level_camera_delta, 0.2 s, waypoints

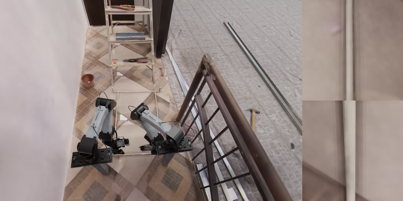R 111 1242 366, 0 100 0, -6 0 100, 46. L -135 1206 359, 61 78 -14, 5 -21 -98, 56. Camera 1303, 5 82 57, 100 -7 0

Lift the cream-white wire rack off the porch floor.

R503523498499500498499 L507519490497498501499
